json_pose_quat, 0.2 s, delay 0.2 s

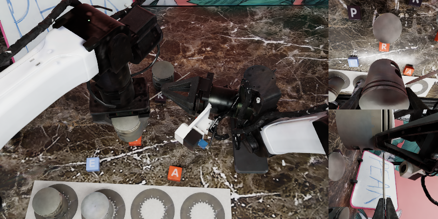R 352 8 156, 23 97 -1, -2 1 100, 2. L 285 91 158, -1 -2 -100, 10 -99 2, 57. Camera 5 0 713, 48 2 -88, 1 -100 -2
{"right": {"position": [0.352, 0.008, 0.156], "rotation": [0.092, 0.075, 0.706, 0.698], "gripper": 0.002}, "left": {"position": [0.285, 0.091, 0.158], "rotation": [0.011, 0.999, 0.051, -0.007], "gripper": 0.057}}

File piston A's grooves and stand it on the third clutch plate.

{"right": {"position": [0.350, 0.011, 0.154], "rotation": [0.091, 0.076, 0.706, 0.698], "gripper": 0.000}, "left": {"position": [0.283, 0.096, 0.159], "rotation": [-0.003, 0.997, 0.071, -0.008], "gripper": 0.017}}
